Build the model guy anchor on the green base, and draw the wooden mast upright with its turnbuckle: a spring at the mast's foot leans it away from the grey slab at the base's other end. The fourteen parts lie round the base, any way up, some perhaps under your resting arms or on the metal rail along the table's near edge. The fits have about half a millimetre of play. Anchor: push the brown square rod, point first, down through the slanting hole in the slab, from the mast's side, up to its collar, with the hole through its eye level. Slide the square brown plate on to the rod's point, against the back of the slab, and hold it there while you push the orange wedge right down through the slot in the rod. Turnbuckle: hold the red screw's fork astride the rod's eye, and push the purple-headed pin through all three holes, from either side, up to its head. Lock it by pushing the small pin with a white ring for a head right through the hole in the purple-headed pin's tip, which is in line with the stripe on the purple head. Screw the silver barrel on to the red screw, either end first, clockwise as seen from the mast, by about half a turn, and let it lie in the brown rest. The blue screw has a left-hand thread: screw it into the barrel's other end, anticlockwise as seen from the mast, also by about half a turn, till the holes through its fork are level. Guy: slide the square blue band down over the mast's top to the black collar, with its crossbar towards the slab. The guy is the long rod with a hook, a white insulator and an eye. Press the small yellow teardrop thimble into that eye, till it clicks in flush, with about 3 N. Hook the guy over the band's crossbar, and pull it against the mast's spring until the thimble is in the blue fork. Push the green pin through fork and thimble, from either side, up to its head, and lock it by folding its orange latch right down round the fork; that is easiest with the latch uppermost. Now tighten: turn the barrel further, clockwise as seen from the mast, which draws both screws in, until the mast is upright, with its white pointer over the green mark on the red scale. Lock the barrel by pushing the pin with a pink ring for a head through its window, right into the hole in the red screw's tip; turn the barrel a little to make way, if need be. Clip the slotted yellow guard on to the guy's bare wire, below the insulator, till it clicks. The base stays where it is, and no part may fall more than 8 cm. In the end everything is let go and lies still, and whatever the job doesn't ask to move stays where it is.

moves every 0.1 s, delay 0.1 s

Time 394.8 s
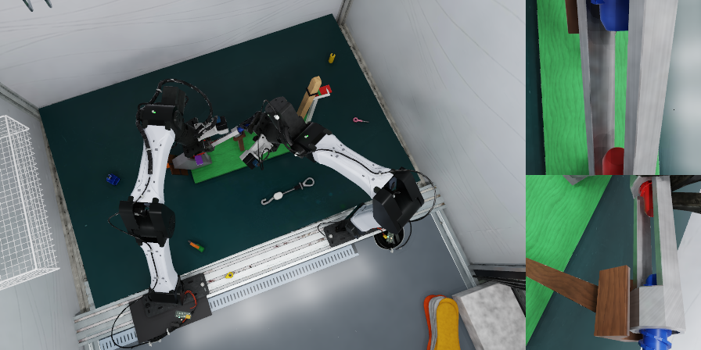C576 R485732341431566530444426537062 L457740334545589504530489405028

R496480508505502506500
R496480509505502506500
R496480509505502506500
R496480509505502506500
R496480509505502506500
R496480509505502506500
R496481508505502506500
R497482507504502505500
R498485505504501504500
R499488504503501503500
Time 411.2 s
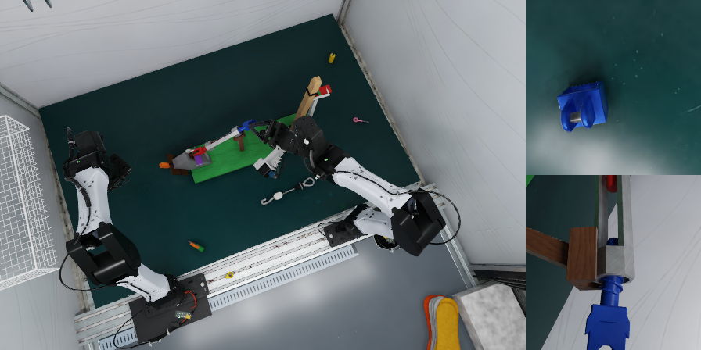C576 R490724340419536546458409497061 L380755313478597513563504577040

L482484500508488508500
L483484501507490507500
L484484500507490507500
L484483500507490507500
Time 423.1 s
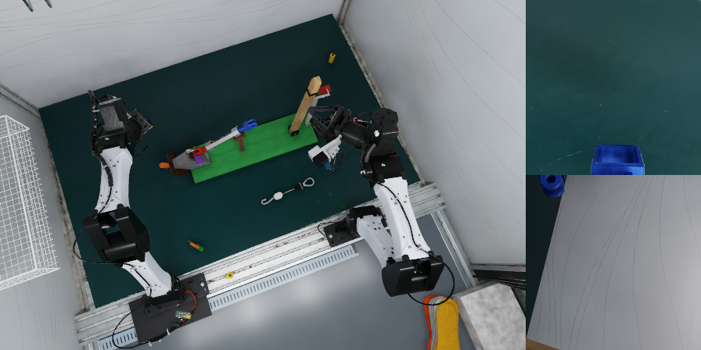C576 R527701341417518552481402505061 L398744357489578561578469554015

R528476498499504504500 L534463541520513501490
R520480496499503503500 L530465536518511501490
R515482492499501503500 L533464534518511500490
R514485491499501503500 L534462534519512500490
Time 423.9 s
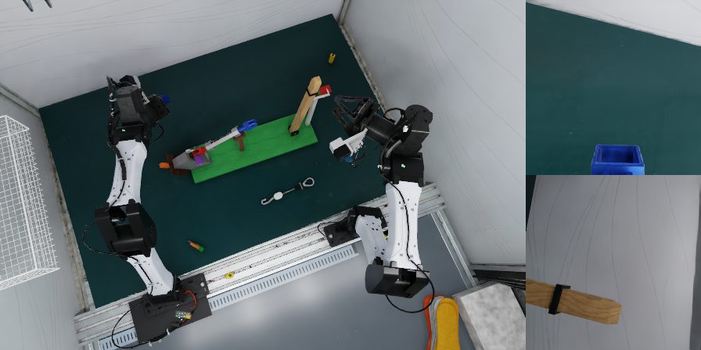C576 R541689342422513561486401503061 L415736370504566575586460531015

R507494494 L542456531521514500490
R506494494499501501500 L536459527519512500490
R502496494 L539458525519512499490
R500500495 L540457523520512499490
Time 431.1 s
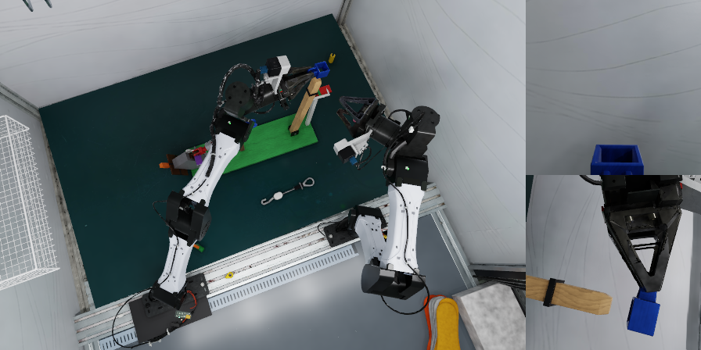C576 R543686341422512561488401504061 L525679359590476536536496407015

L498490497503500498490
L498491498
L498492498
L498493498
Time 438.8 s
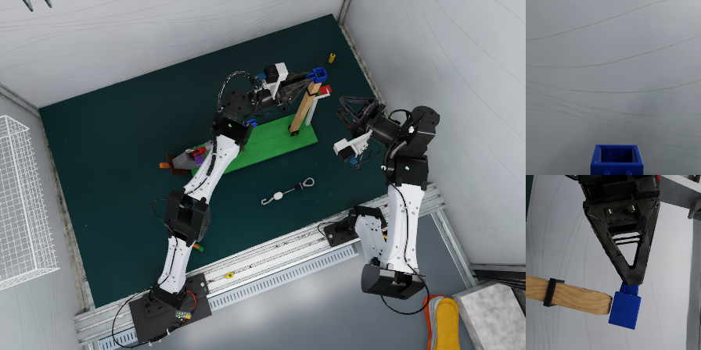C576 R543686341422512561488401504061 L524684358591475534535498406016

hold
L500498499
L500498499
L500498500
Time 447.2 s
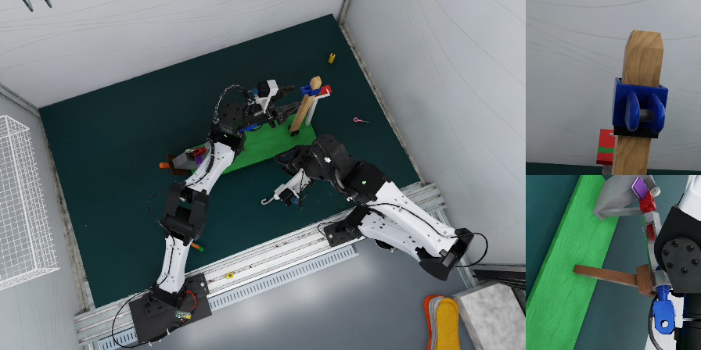C576 R507719312427563528451424543043 L518707358592483535534489407051

R485507479492502494500 L486443484511499495500
R479510471490500493500 L485444483510499496500
R485507480492501494500 L487446484511499496500
R487507481493503494500 L491447486511499495500
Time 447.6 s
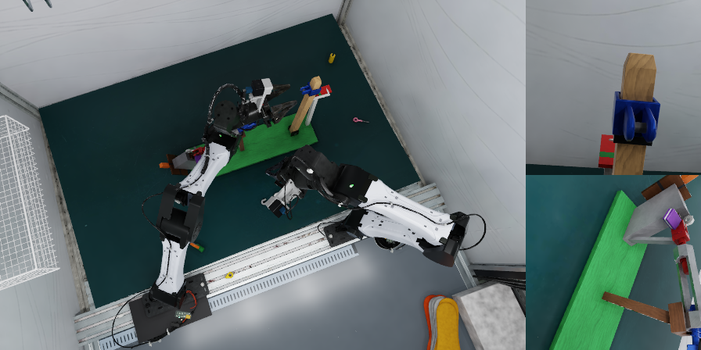C576 R501724303432571520444433548043 L515703357592483536534490407051

R486507477492503494500 L495451487511500495500
R480509468491501493500 L497455487510500496500
R486506478493502494500 L497455487511499496500
R487506479493504494500 L497455488511499496500
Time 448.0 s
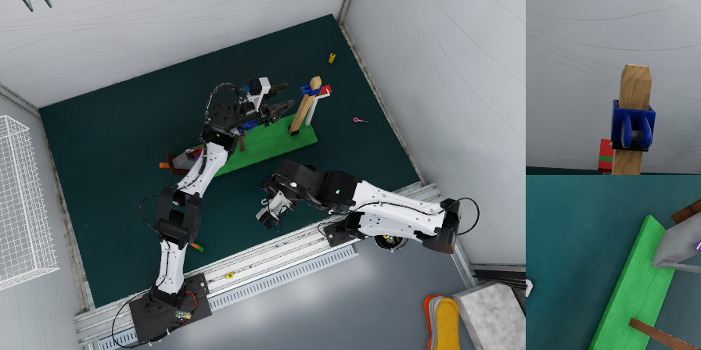C576 R497729294438577512438442553043 L514702357592482535534490406051

R486506475493504494500 L496455488511499496500
R481509466492503492500 L496455488511499496500
R486506476494503494500 L497455488511499496500
R487507477494505494500 L496455488511499496500
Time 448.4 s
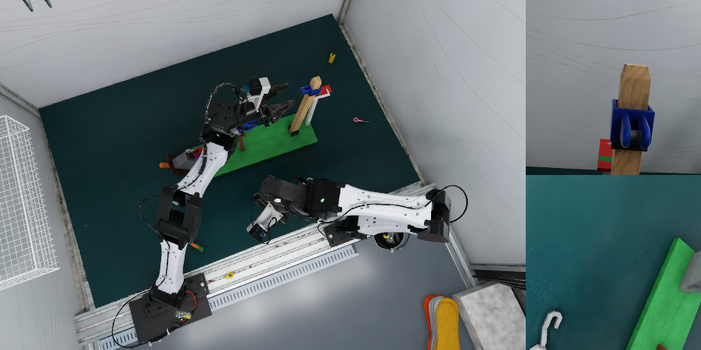C576 R492733285445583506434452557043 L514702357592483535534490406051

R487507474493506493500 L496455488511499496500
R482509465492505492500 L496455488511499496500
R486507475494504494500 L496455489511498496500
R488509476494506494500 L496455489510498496500
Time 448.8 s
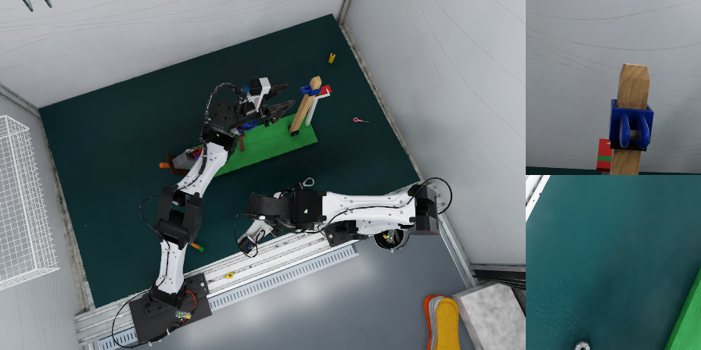C576 R488737276452587501432461562043 L514701357592482535533490406051

R487509473494507493500 L496457489510498496500
R483512463493506492500 L497462491509498496500
R487509473495505494500 L497466492508498496500
R489511475495507493500 L498468492508498496500
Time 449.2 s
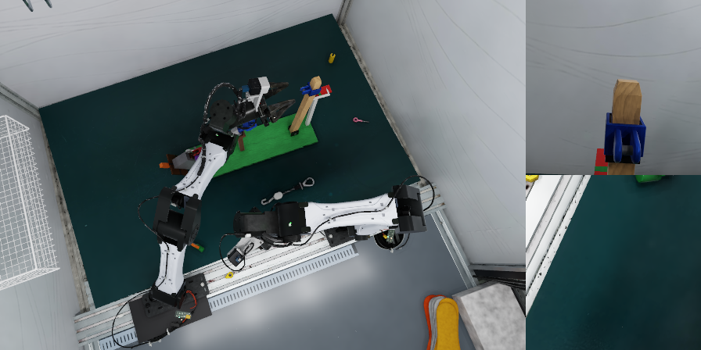C576 R484741266459591497431471567043 L514699356592481534533491406051

R488512472495508492500 L497467492508498496500
R483515464494508491500 L497467493508498496500
R488513472496506493500 L497467492508498496500
R490515475495508492500 L497468492508498496500
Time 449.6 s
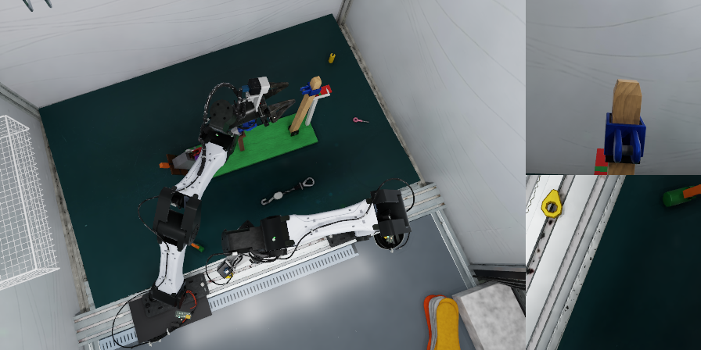C576 R480746257466594494433480572043 L514699356592481534533491406051

R489516472495510492500 L498468492508498496500
R486518466494510491500 L497468493508498496500
R490517471495507492500 L497467492508498496500
R493515477495507493500 L497467492508498496500
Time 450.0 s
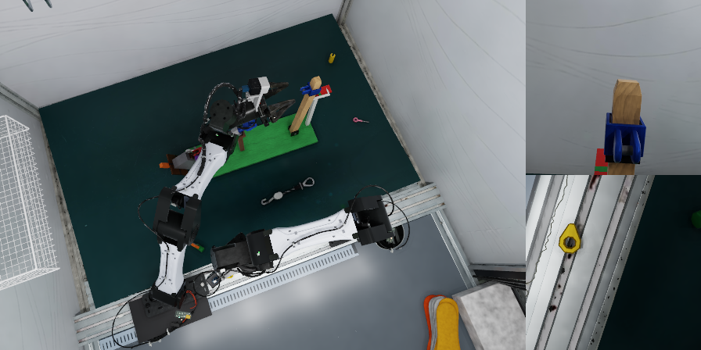C576 R477752249472596492438488578043 L514699356592481534533491406051

R494512481496507494500 L497467492508498496500
R493512480496506494500 L498468492508498496500
R494512481497505494500 L497468493508498496500
R496511484497504495500 L498470493508499497500
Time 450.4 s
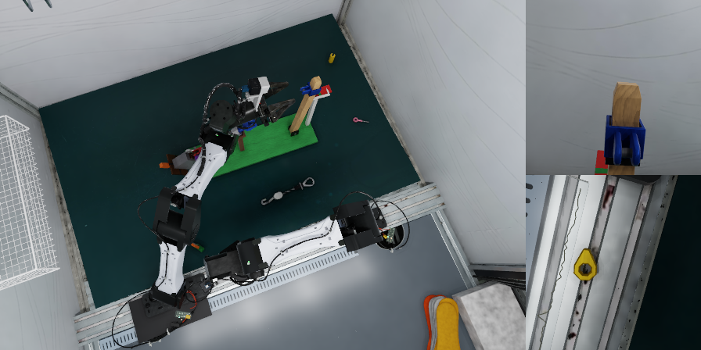C576 R474756244477597491444494583043 L513697356592480534533492406051

R498508487498502496500 L498474494507499497500
R498506488498502497500 L499476494506499497500
R497506488499501497500 L499476494506499497500
R497507487499501496500 L499476494506499497500
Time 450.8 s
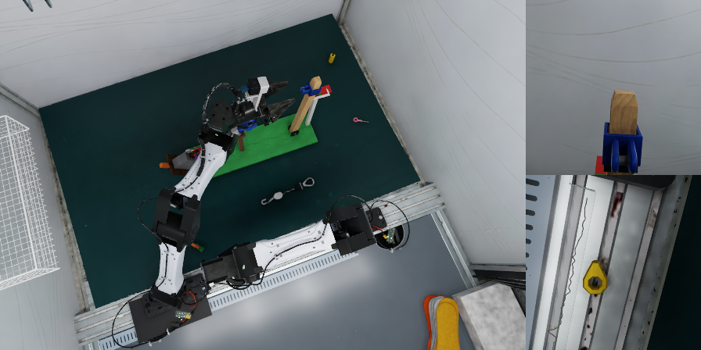C576 R474758242479597490447498585043 L513696355592480534534493406051

R497508487499501496500 L499476495506499497500
R498508489499501496500 L499476494506499497500
R500506491499500497500 L499477495506499498500
R501504493 L499477495506499498500
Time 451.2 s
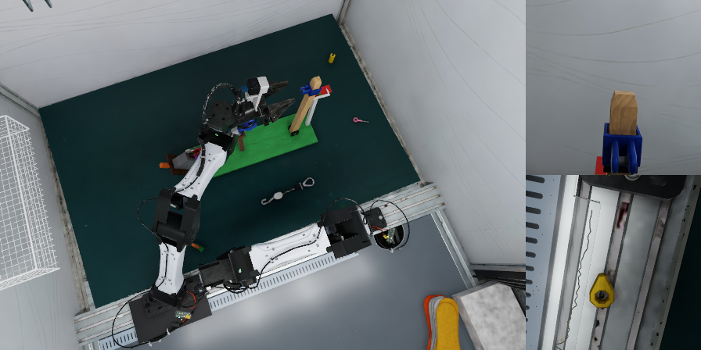C576 R472760240481597489449499586043 L513696355592480534534493406051

R501503493 L499477495506499498500
R501503494 L499477495506499497500
R500503494 L499477495506499497500
R500503494 L499477495505499498500
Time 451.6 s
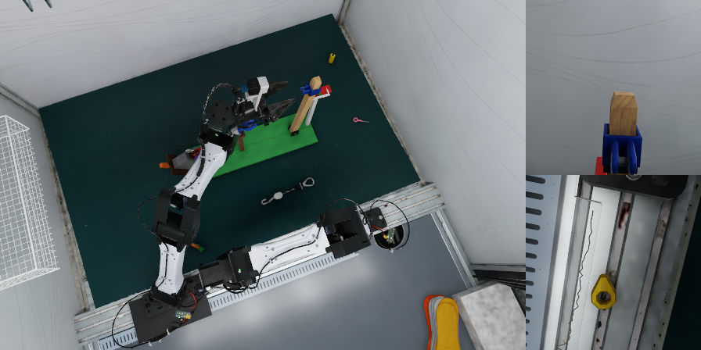C576 R473760239481597489449500586043 L513696355592479534534493406051

R500503494 L499478495505499498500
R500503494 L499478495505499498500
R500503494 L499480496505499498500
R501503495 L499482496504499498500
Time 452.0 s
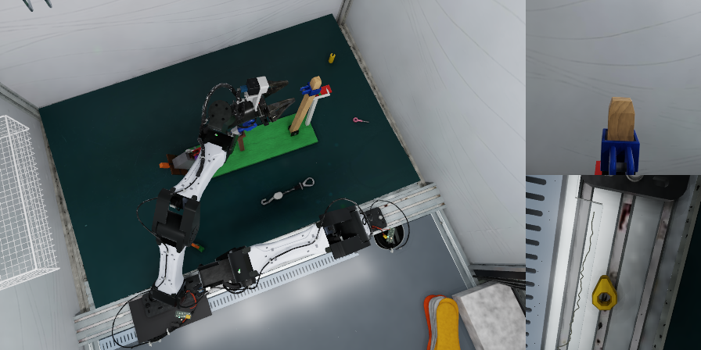C576 R472760239481598489449500586043 L513695355592479534533494406051

R501502497 L499483496504499498500
L499483497504499498500
L499483497504499498500
L499483496504499498500
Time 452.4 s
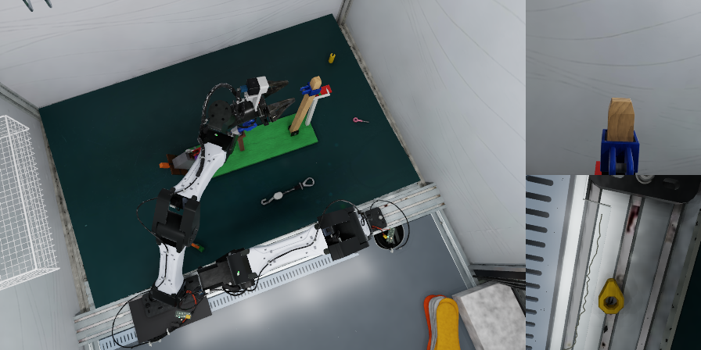C576 R473760238482598488448501586043 L513695355592479534533494406051

L499483496504499498500
L499483496504499498500
L499483496504499498500
L499483497504499498500
L500484497504499498500
L500488498503499499500
L501491498
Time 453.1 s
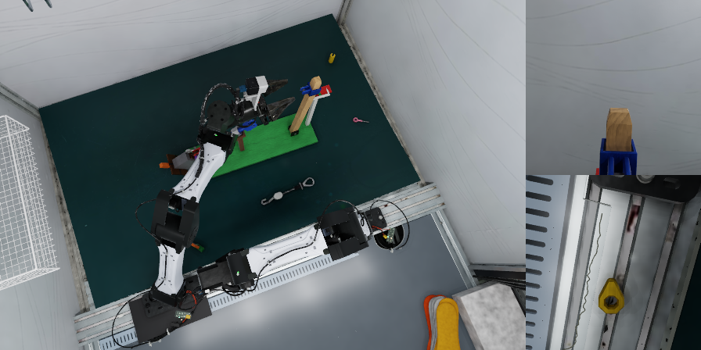C576 R473760238482598488448501586043 L513692354591477534534495406051

L501493499
L501493499
L501494499
L501494499
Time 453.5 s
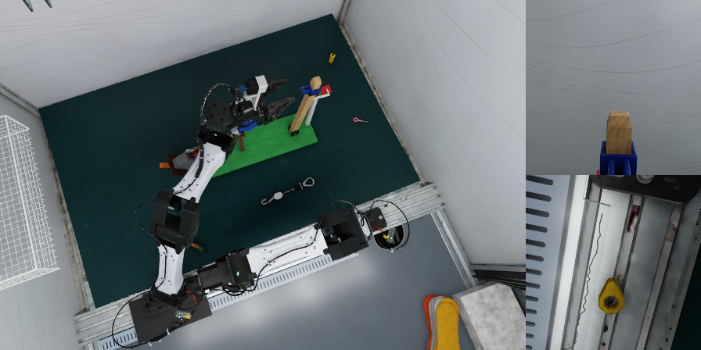C576 R473760238482598488448501586043 L513692354591477534534496406051

L501494499
L501494499
L501494499
L501494499
L500495499
L500496500
L500498500
hold
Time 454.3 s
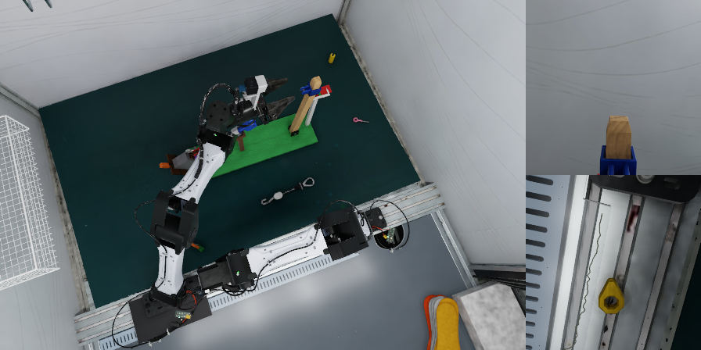C576 R473760238482598488448501586043 L512691354591476535535496406051

hold
R498507499501501499500
R496514497501502498500
R495520496502503497500
R495520497502504497500
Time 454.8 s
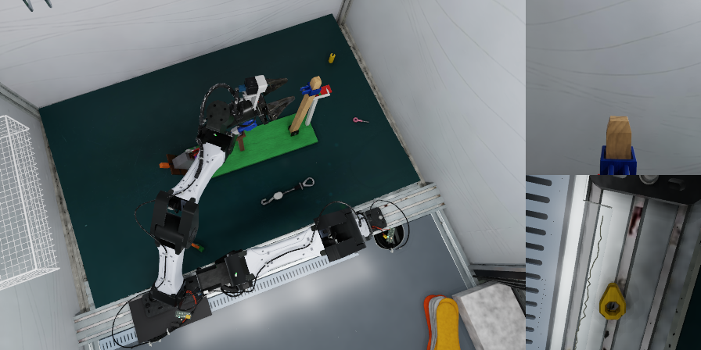C576 R472763237485598489449502586043 L512691354591476535535496406051

R494514498502504499500
R492509499501503501500
R492507500501502502500
R493507501501502503500
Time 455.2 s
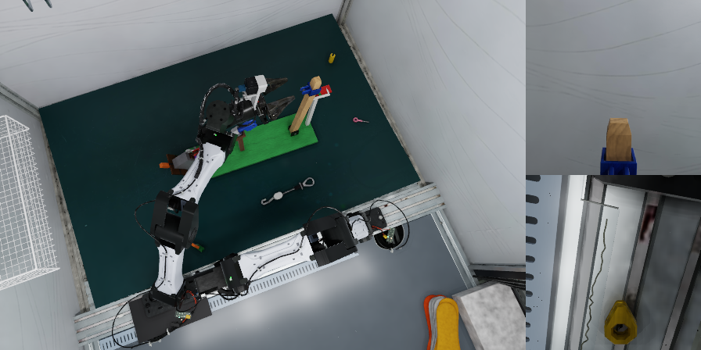C576 R472769236488599490450503587043 L512690354591476535535497406051

R494508501501501502500
R495510501
R496512502
R497511502
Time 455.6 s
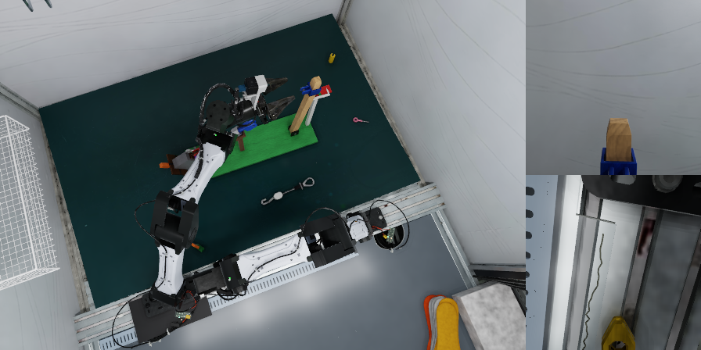C576 R470770236487599490451503587043 L512690354591476535535497406051

R498508502
R499505503
R500504503
R501504503
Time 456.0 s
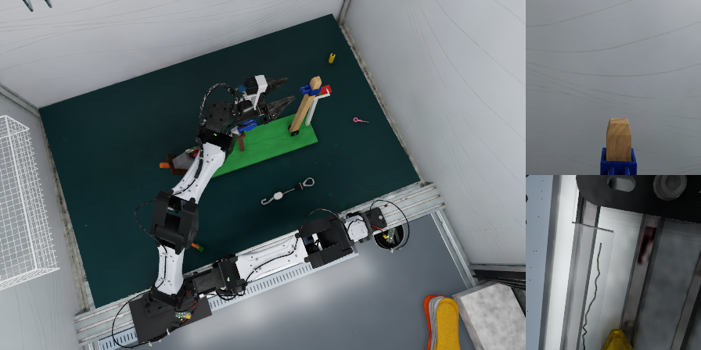C576 R470772235487599490451503587043 L512690354591476535535497406051

R501504503
R501504503
R501504503
R501504503
R501504503
R501504503
R502504503
R502503502
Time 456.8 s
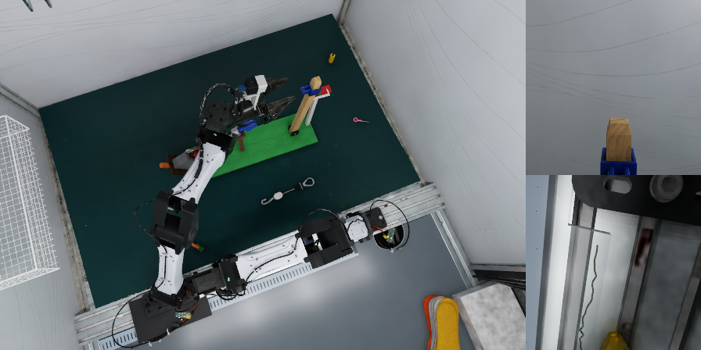C576 R470772236486599490451502587043 L512690354591476535535497406051

R501502502
R501502501
R501502501
R502502501
R502502501
R502502501
R501501501
R501501502
R501501502
R501501501
hold
hold
R501501501
R501501501
R501501501
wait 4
R500500501500500500460
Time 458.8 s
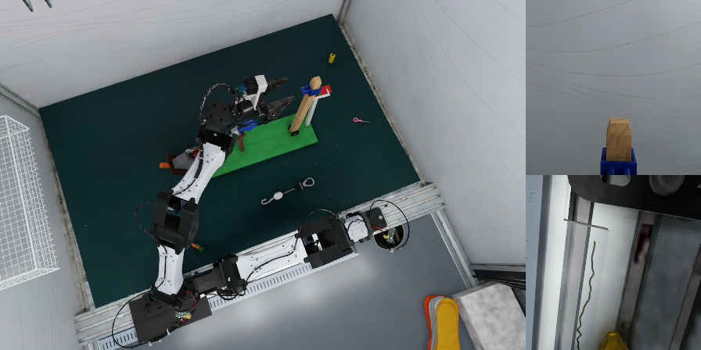C576 R470773236487599491451501587043 L512690354591476535535497406051

R500500501500500500460
R500500501500500500479
R503500498
R504501498
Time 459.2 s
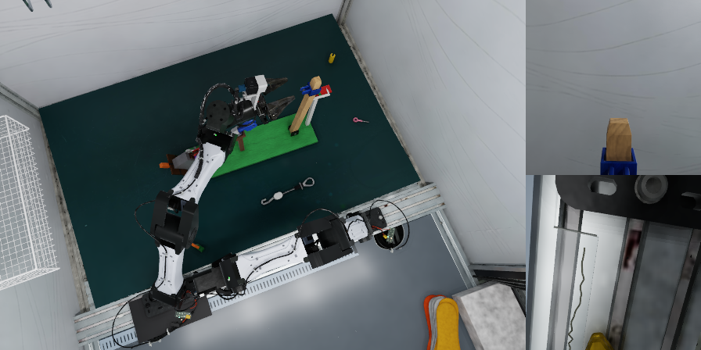C576 R469772237485598492452499587000 L512690354591476535535497406051

R504501498
R504501498
R504501498
R504501498
R504501498
R504501498
R504501498
R503501498
R503501498
R503501499
R503501499
R503500499
R502500499
R502501499
R503501499
R502500499
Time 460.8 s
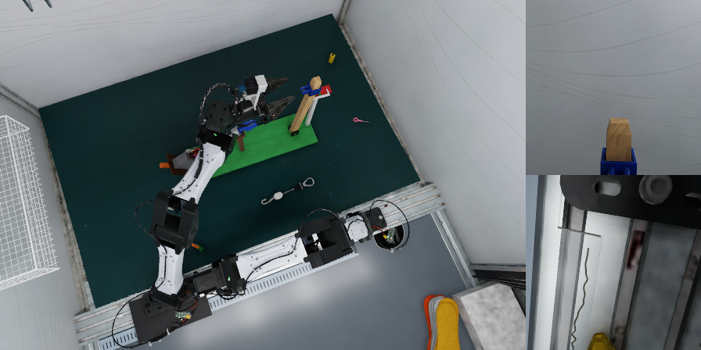C576 R469772236485598491451500587000 L512690354591476535535497406051

R502501500
R502500500
R502501500
R502500500
R502500500
R502500500
R502500500
R502501500
R502500500
R502500500
R502496500501500499540
R502491500501500499540
R503487503505500494528
R500481504508501490500
R496478504509501490500
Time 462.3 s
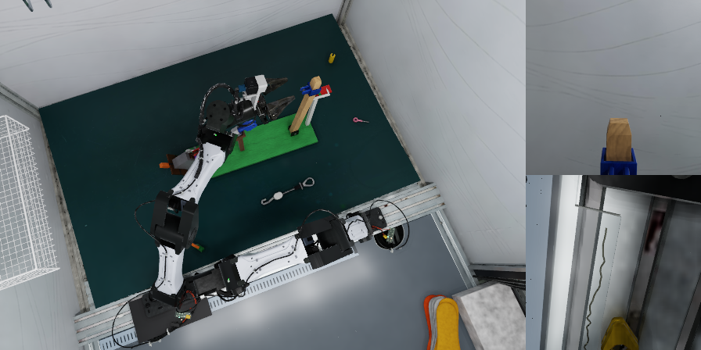C576 R471771236491599492451503587042 L512690354591476535535497406051

R500481506510501489500
R508487510510501489500
R509491511509500490500
R507494510507500494500
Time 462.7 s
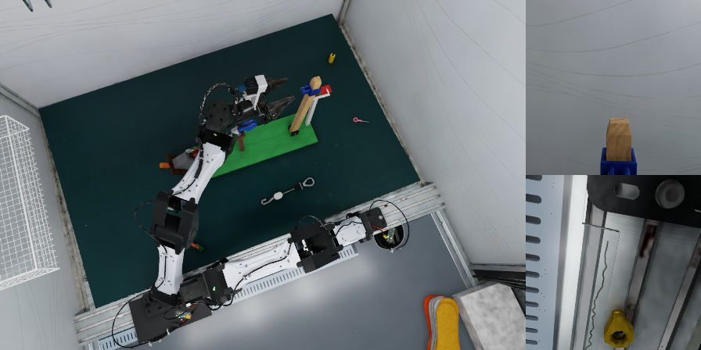C576 R470767235501600497451503587042 L512690354591476535535497406051

R503494508506500497500
R500495506504500500500
R496495505503500501500
R495495504503500502500
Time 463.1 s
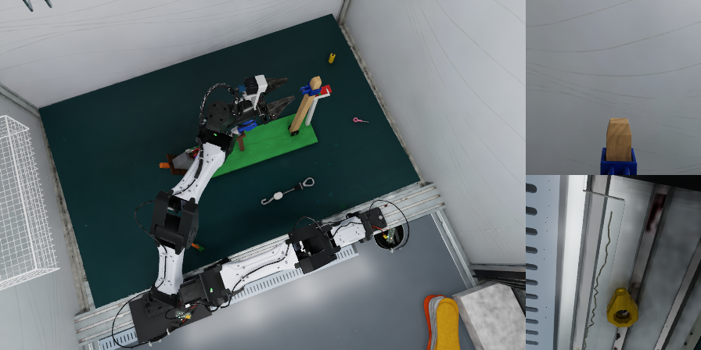C576 R472766236506600500451503587042 L512690354591476535535497406051

R494495504503500502500
R494495504503500502500
R493495504503500503500
R493495504503500503500
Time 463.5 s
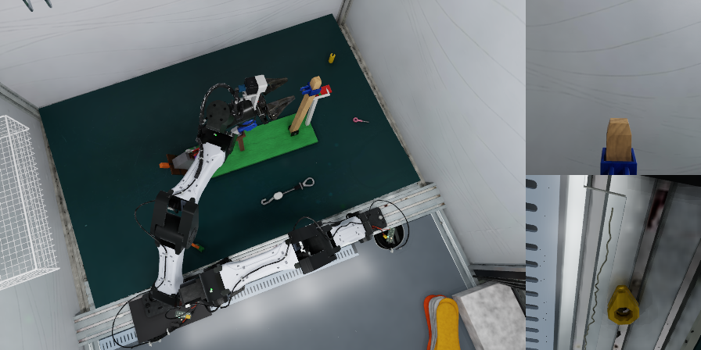C576 R473766236507600501451503587042 L512690354591476535535497406051

R493495504502500503500
R493495504502500503500
R493495503502500503500
R493495504502500503500
R493495504502501503500
R493495504502500503500
R493495504503500503500
R493495504503500503500
R493495504503500503500
R493495504502500503500
R493495504502501503500
R494496503
R494496503
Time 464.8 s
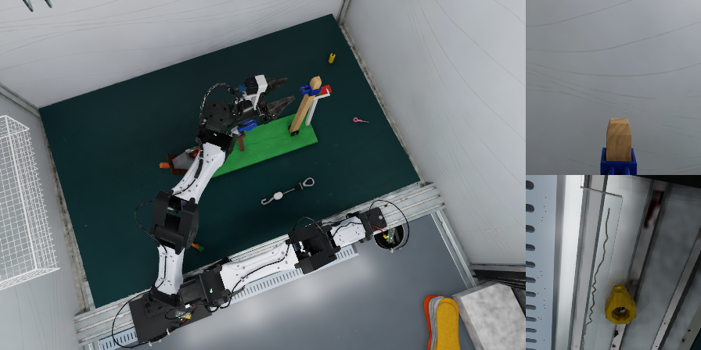C576 R472766236507600501451502587042 L512690354591476535535497406051

R494496503
R494496503
R494496502
R494496502
R494496502
R494496503
R495496503
R496497502
R497498502
R497498502
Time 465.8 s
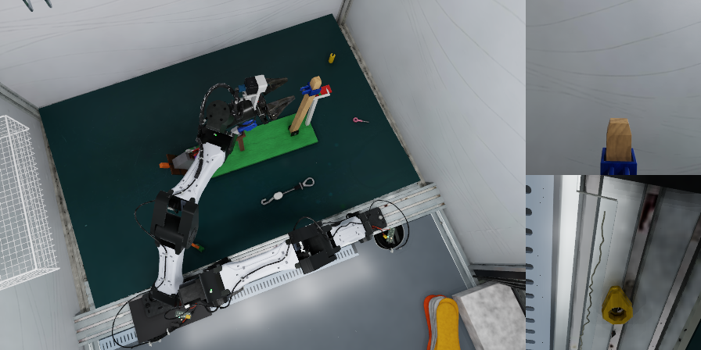C576 R472766236506600502451501587042 L512690354591476535535497406051

R494504501499495503500
R492509501498492505500
R492512500497490505500
R492511501498492505500
R491506500498495505500
R491505500498497505500
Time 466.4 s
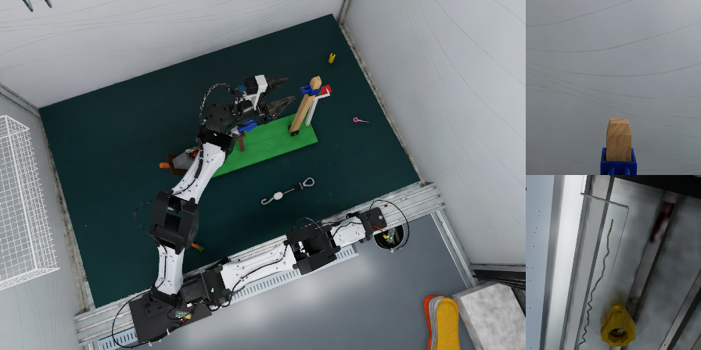C576 R472770236504600502446501584042 L512690354591476535535497406051

R493506501498498504500
R495504501499498503500
R495504501499499503500
R495505501499499503500
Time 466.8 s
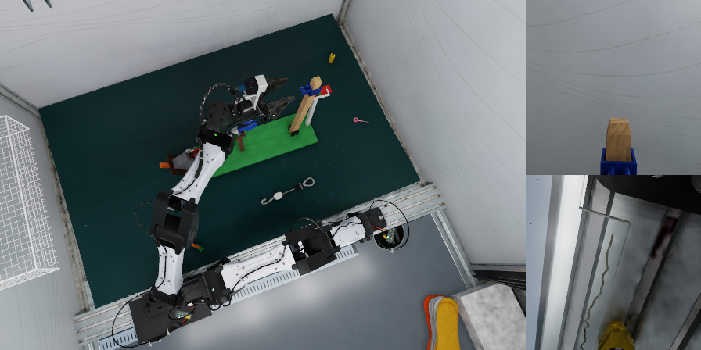C576 R471772236503600501445501583042 L512690354591476535535497406051

R496505502
R496503502
R496501502
R496501502
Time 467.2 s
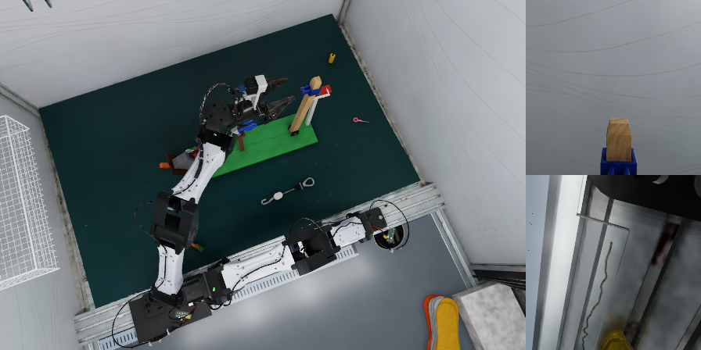C576 R471773236502600501444501583042 L512690354591476535535497406051

R497501502
R497500502
R497500502
R497500502
R497500502
R497500502
R497500502
R498500502
hold
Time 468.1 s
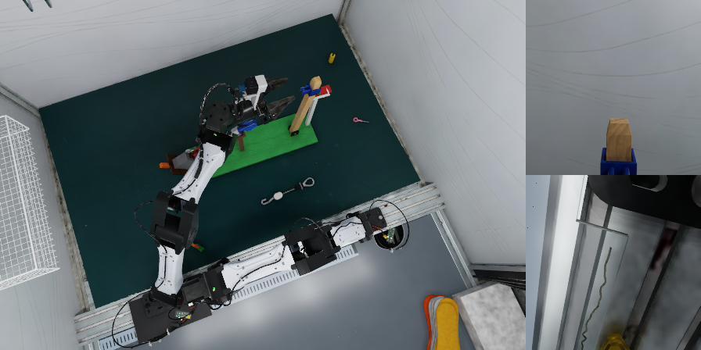C576 R470773236501600500444500583042 L512690354591476535535497406051

hold
R499498501
R499498501
R499498501
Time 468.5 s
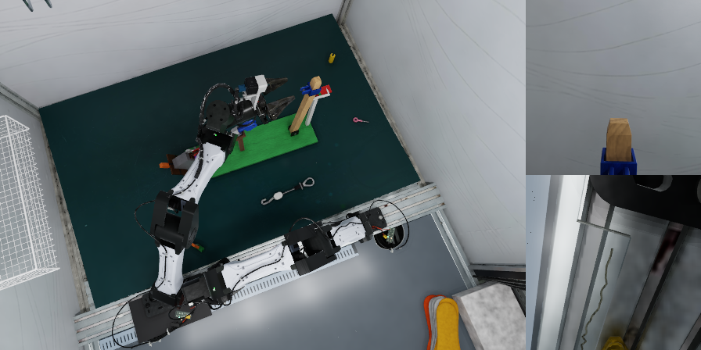C576 R470774236501600500444500583042 L512690354591476535535497406051

hold
R499498501
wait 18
R500499500500500500460
R500499500500500500460
R498500502501500500480
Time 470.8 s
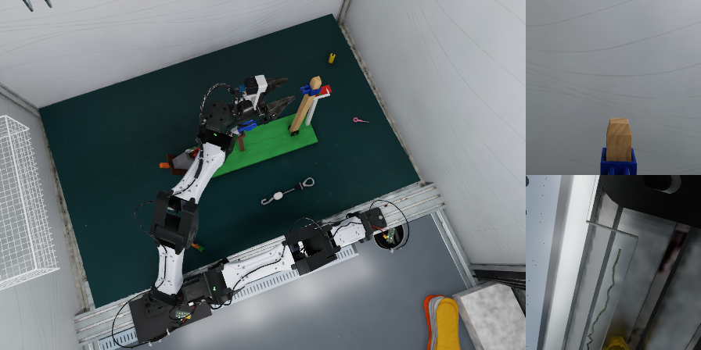C576 R470774236501600499444501583020 L512690354591476535535497406051

R501500498500499499483
R501500497500499499483
R502500497500499499483
R501500497
R501500497
R501500497
R501500497
R501500497
R501500497
R501500497
R501500497
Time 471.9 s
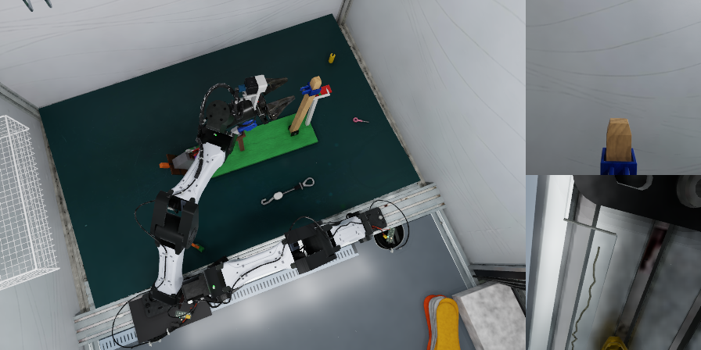C576 R470773237500600500444500583018 L512690354591476535535497406051

R502501498
R502502499
R502503499
R502503499
R501503499
R501503499
R501503499
R501503499
R501503499
R501503500
R501503500
R501503500
R501503500
R501503499
R501503499
R501503500
R501503500
R509491502
R516480505
R525477502
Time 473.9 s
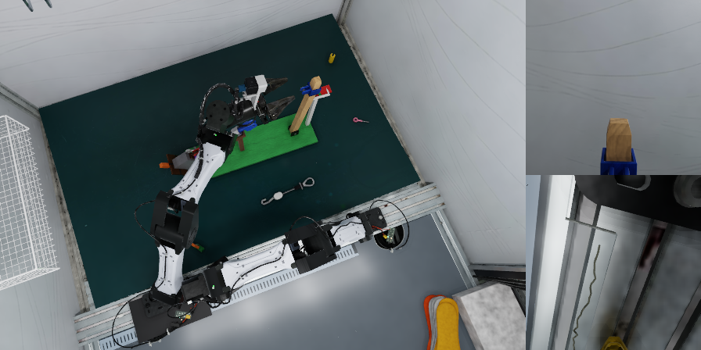C576 R470773237501600500444500583018 L512690354591476535535497406051

R531475499
R534479507
R536487517500501500490
R533492529
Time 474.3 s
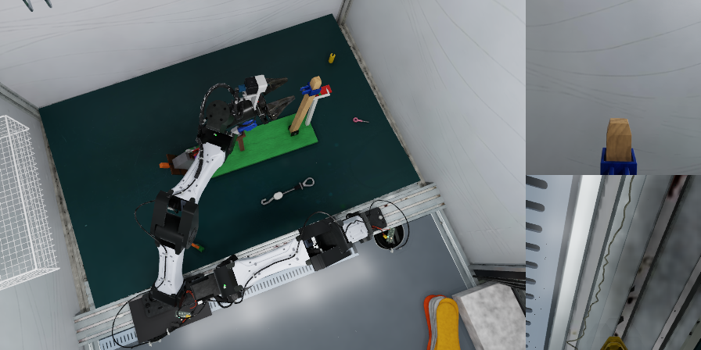C576 R479767238503600501443501582018 L512690354591476535535497406051

R525493534499502500490
R519493538
R518493538
R522493536499499501490
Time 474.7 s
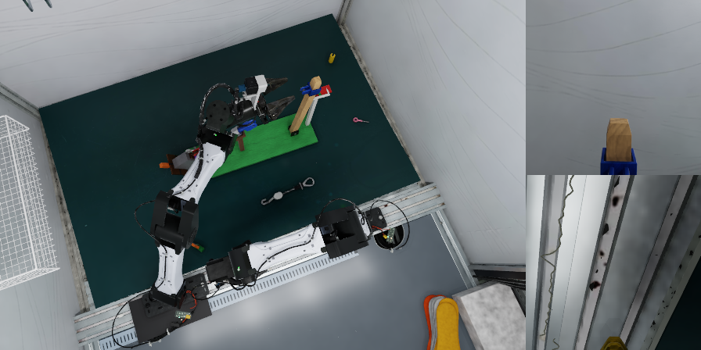C576 R489765250506600501445502584018 L512690354591476535535497406051

R523493534
R523494534
R526495535499499501490
R526495535
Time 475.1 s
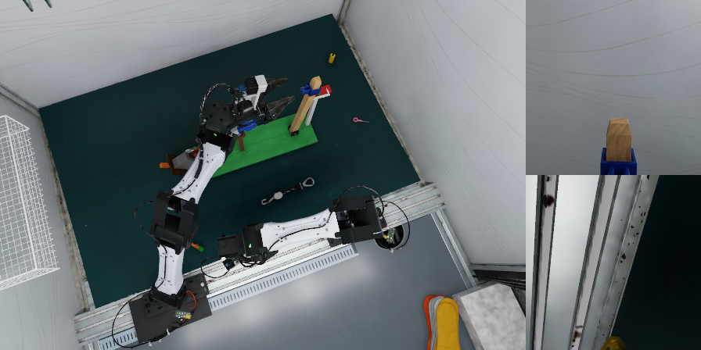C576 R497764262506600501446503584018 L512690354591476535535497406051

R525496535499499501490
R526496535
R527497535499499501490
R529498534499499501490 L496509492497498502500
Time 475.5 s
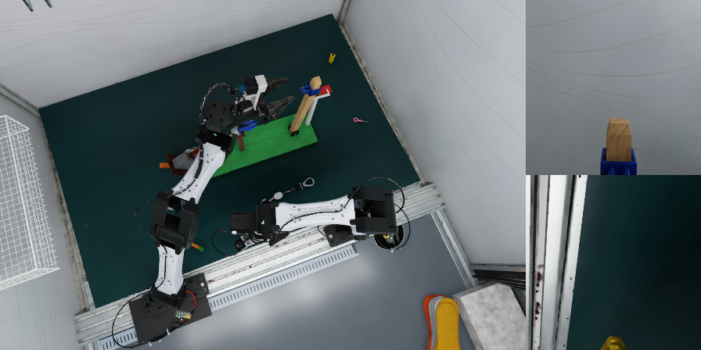C576 R504762274506600500448503585018 L512690354591476535535497406051

R530499534499500501490 L492519483493495503500
R530499533 L489526476491493505500
R530500533499500501490 L486518471495492506500
R531501533499500501490 L486512468499492506500
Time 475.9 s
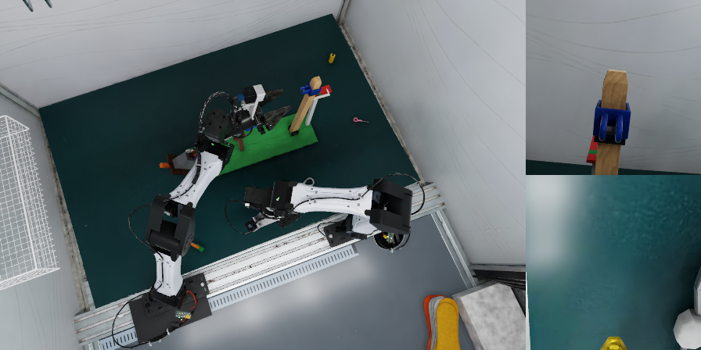C576 R512761286505600499451503587018 L510700350590484541539489409051

R532502532499500502490 L486513466500492507500
R532503530499500502490 L487518465502493508500
R531504529499500503490 L488521466503494509500
R530504529499500504490 L489523466503495509500
